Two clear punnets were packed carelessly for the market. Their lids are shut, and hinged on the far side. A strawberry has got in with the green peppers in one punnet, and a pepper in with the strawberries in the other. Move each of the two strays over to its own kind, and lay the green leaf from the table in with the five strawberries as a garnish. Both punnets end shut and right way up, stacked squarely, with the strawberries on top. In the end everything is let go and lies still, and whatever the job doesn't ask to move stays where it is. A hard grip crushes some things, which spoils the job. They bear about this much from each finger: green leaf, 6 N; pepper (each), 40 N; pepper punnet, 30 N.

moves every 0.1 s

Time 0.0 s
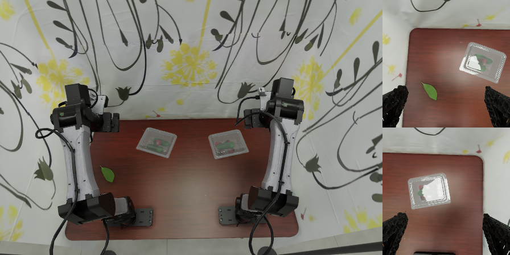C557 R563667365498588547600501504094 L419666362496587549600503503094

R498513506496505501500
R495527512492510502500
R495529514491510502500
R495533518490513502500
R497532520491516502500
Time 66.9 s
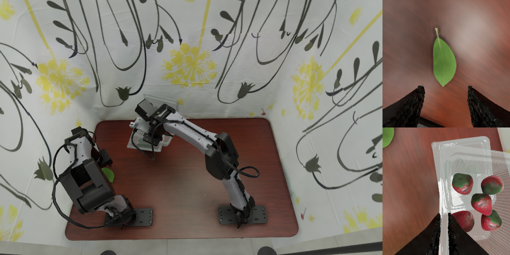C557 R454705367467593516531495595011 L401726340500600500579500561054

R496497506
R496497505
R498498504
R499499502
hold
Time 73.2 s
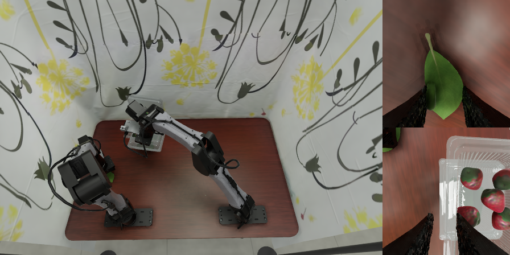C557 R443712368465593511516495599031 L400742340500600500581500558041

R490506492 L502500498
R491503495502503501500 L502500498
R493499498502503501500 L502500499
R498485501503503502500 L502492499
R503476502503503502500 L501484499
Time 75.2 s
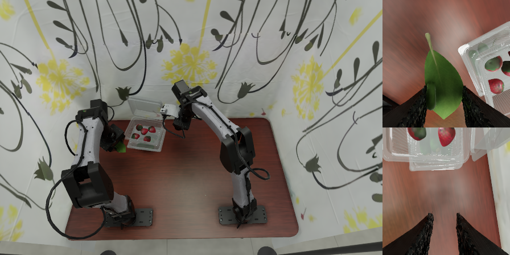C557 R485701382467594510521496598031 L421703359505599511558488581041

R538489515504497503500 L528474528508479495500
R538489514503496503500 L528477529508479495500
R525489508503496502500 L530479531509478495500
R511489500502496502500 L530481533509479495500
R501490494501496502500 L527483533509480496500
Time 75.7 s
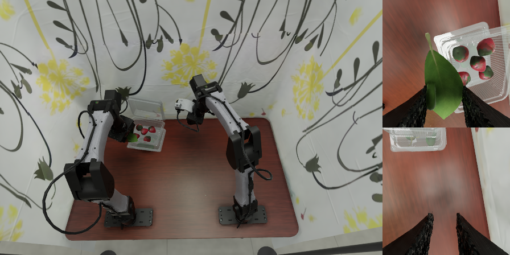C557 R497701389466593513520494598031 L432698367507598516540483590041

R497490493501497502500 L519485529509483497500
R498490493 L515487528510485497500
R498490494 L512488527511486498500
R499491494 L512488528511488499500
R499494495 L511487528511490499500
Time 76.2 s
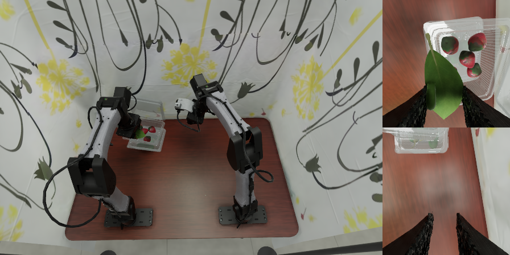C557 R497699388464592513519493598031 L439699371508598517527481594041

R499497496 L509487527511491500500
R498500498 L507486526511491500500
L507486524511492501500
L507486524511493501500
L507487524511493500500
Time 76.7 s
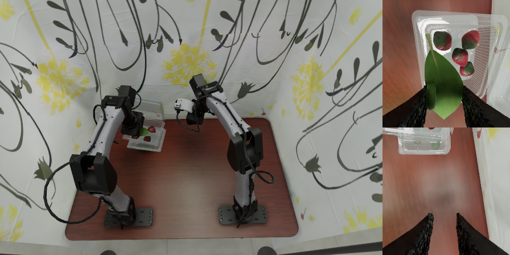C557 R497698387464592513518494598031 L442699374507598520521479596041

L504486523511494500500
L502486521510495501500
L502486519510496501500
L502486518510497501500
L502486517509498501500
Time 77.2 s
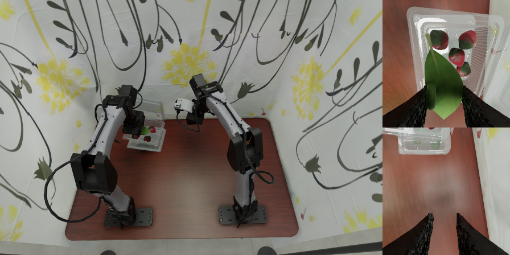C557 R497698387464592513518494598031 L442699376507597521518478596041

L501486517509498501500
L501488514508498501500
L500492510505498501500
L500496504503499500500
L500497502
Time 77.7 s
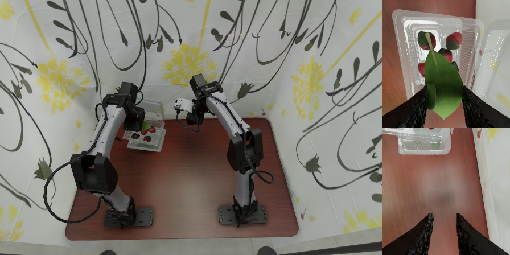C557 R497698387464592513518494598031 L443696380506596528516471594041

hold
hold
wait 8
L502514501500503500500
L504529503500506500500
L504529502499506500500
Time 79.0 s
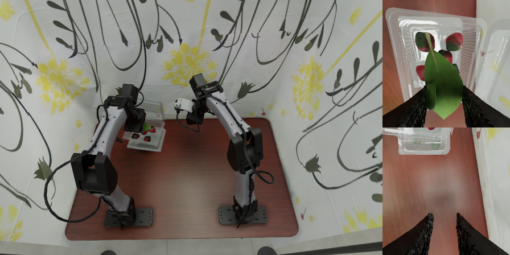C557 R497698387464592513518493598031 L443700380506596528517472594041

L504527503500506500500
L505522506502505499500
L505526504501505499500
L504525502500504499500
L504516502500504499500
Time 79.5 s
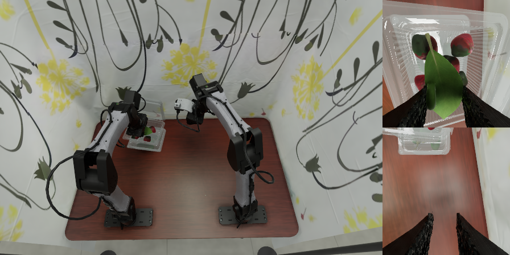C557 R497698387464592513518493598031 L443708381506596529520471594041

L504511502500503499500
L504508501500503499515
L504508499499503499515
L504509497498503499508
L503508497498503499500
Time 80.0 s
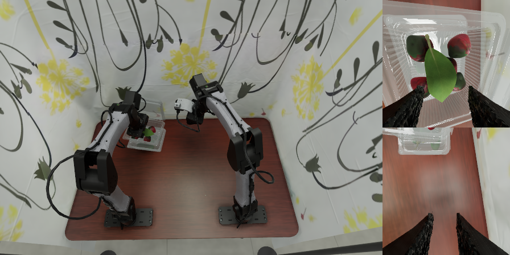C557 R497698387464592513518494598031 L443709381506595530520469593055

L503507497498503499500
L503505498
L501496497
L500487495
L499474493
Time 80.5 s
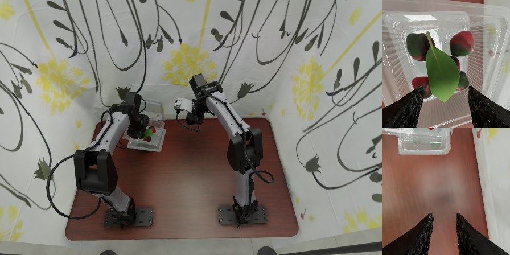C557 R497698387464592513518494598031 L444709381507595529522470593055

L498461493
L498449494
L498445491
L495459489504500506495
L492475487508501511495
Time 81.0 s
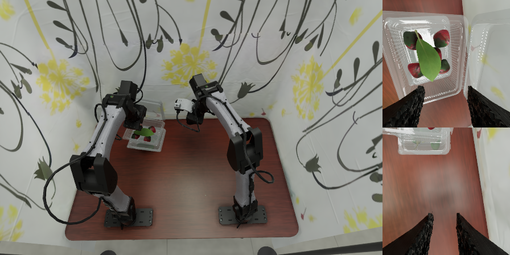C557 R497698387464592513518494598031 L444693382507593535523464590052

L490487486512502515495
L487489490516501518495
L484486501521500518495
L483482508525499518495
L485483511520498513495
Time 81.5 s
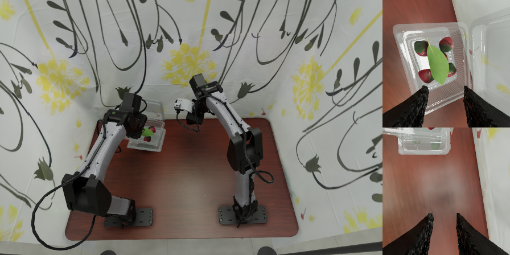C557 R497698387464592513518494598031 L442693376495587549534456583044

L488483512515497509495
L491484512510497506495
L492488508507497505495
L493490505505498504495
L494491504504498503495
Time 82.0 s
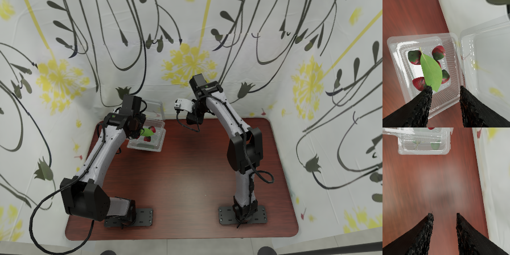C557 R497698387464592513518494598031 L441691379490583555536451580035

L495492502504498503495
L497493501503498502495
L498495501502499501495
L499498500501499500495
L500500501500500499495
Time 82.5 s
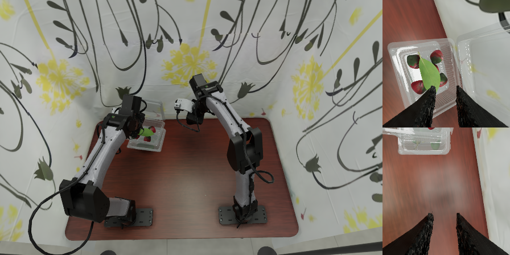C557 R497698387464592513518494598031 L440689379487581558536450578026

L500500500500500499495
L500500500500500499495
L500500500500500499495
L501500500500500499495
L501500500500500499495
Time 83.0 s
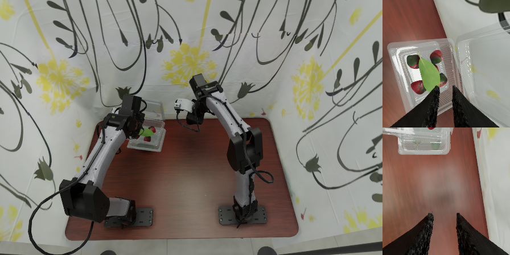C557 R497698387464592513518494598031 L440689379487581558536450578017

L501500500500500499495
L501500500500500499495
L501500500500500499495
L501500500500500499495
L501500500500500499495
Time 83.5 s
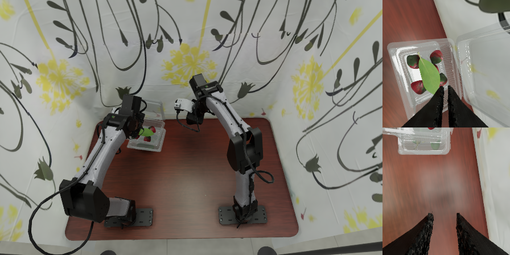C557 R497698387464592513518494598031 L440689379487581558536450578006

L502500500500500499495
hold
hold
hold
R500500500500500500513 L502487508
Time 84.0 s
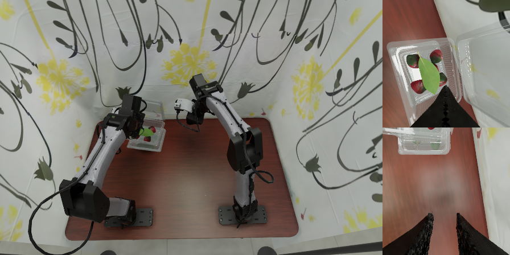C557 R497698387464592513518494598034 L440689379488581558536449578000

R501500500500500500513 L504474516
R501500500500500500507 L505464523
L503477516497500501500
L503485511493500501500
L503486510491500502500
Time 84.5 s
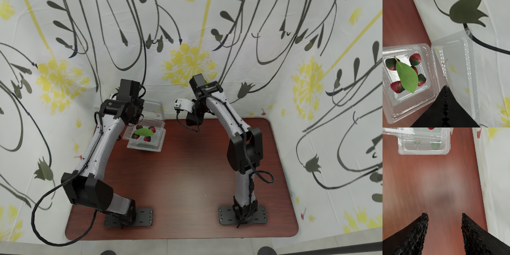C557 R497698387464592513518494598044 L442674388489577563535444575000

L504477517492500502500
L503486510493500502500
L505497514492500502500
L507506520490500502500
L509506530492500502500
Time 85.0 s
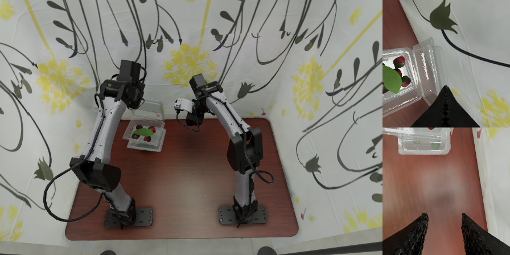C557 R497698387464592513518494598044 L444664398489577563535444575000

L510510534492500502500
L510514533492500502500
L510514534493500502500
L508531525492500502500
L507546516492500502500
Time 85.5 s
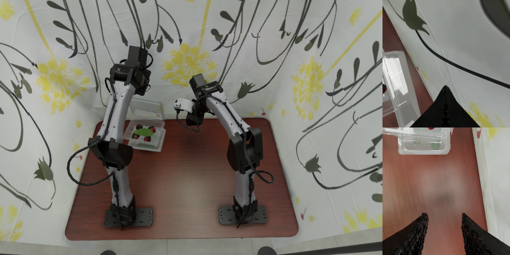C557 R497698387464592513518494598044 L447666413489578561535446576000

L505544507492500502500
L504537505497500501500
L503525504
L500518490
L497504479504500500500
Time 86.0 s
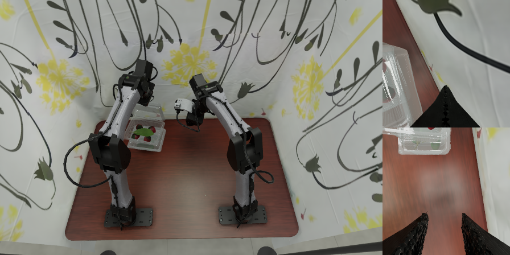C557 R497698387464592513518494598044 L447683411487584553536454581000

L494492469505500499500
L493487463505500499500
L494491472504500500500
L494499471
L493508469
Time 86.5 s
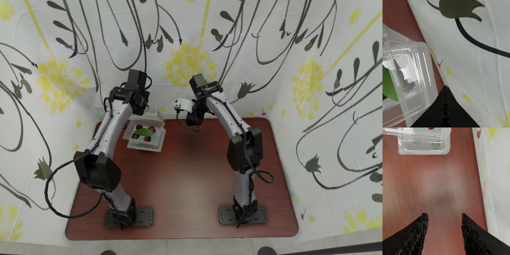C557 R497698387464592513518494598044 L444680397488581558536449578000

L493511472
L493512472
L493515472
L494517476
L494520478
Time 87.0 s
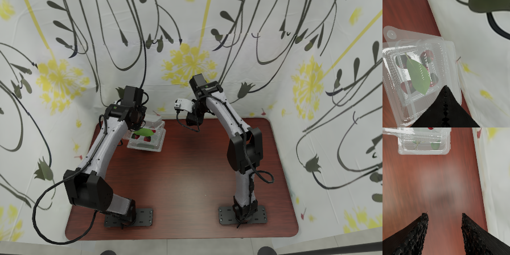C557 R497698387464592513518494598044 L441686384488581557536450579000

L494524480
L495524482
L497523488
L498522496
L498526498
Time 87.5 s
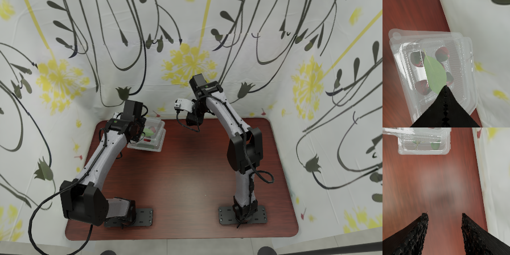C557 R497698387464592513518494598044 L440696377488582557536450579000

L499525500
L499519499
L498516494
L498511493
L498511494
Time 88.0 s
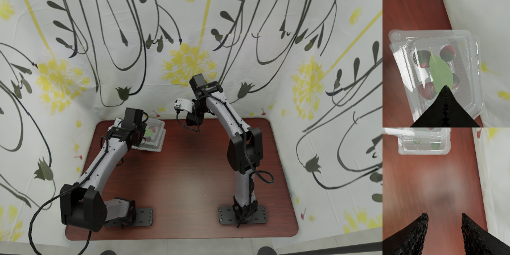C557 R497698387464592513518494598044 L440701376489579560536446576000

L497511495496500502500
L497511495496500502500
L498498496496500502500
L498485497496500502500
L498472498496500502500
L498462501497500501500
L498470490496500501540
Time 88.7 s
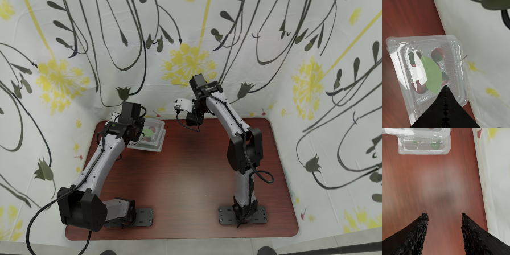C557 R497698387464592513518494598044 L440690377490577562535444575009

L498484478494500502540
L498494471492500502535
L498493476495499502514
L499490480497499501524
L499489483498499501518
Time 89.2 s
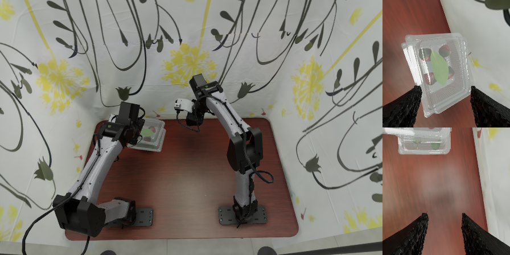C557 R497698387464592512518494598044 L440688370489581558536448578065

L497488485499499502509
L497487486
L498487488
L497488488
L497488489
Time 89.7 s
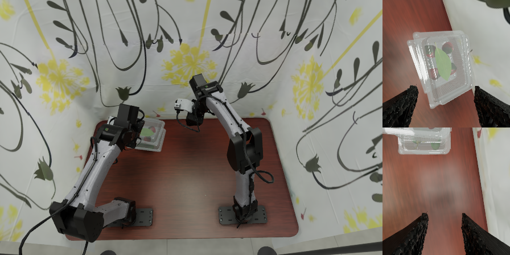C557 R497698387464592512518494598044 L440686366490581558536449578070

L496489489499498502500
L496490492500498502500
L495491494500498502500
L496492495500498502500
L496493496500498502500
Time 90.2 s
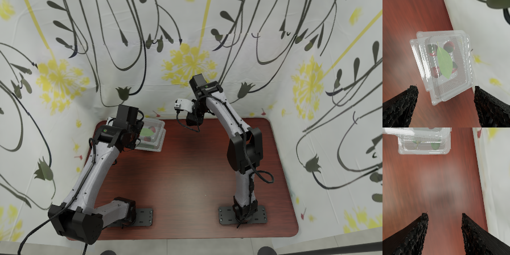C557 R497698387464592512518494598044 L440685365490581558536449578070

L496493497500498502500
L496493497500498503500
L497494498
L497496498
L497499498
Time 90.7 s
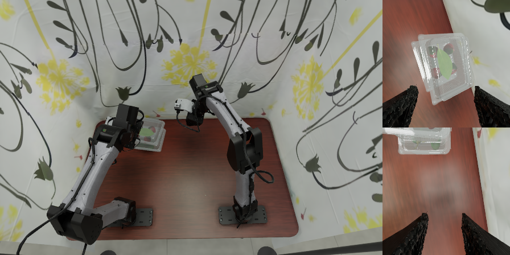C557 R497698387464592512518494598044 L440683364488581558536449578070

L498500499
hold
hold
hold
hold
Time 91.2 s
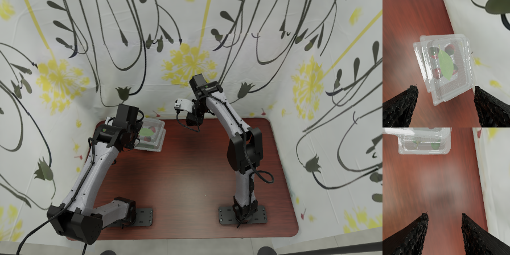C557 R497698387464592512518494598044 L439683364487581558536450579070

hold
hold
hold
hold
hold
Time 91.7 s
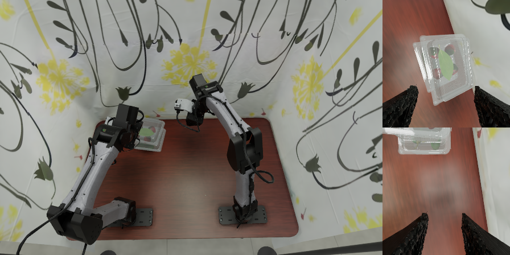C557 R497698387464592512518494598044 L439683364487581558536450579070

hold
hold
hold
hold
hold
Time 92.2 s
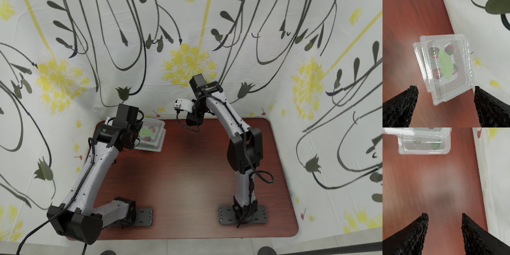C557 R497698387464592512518494598044 L439683364487581558536450579070

done
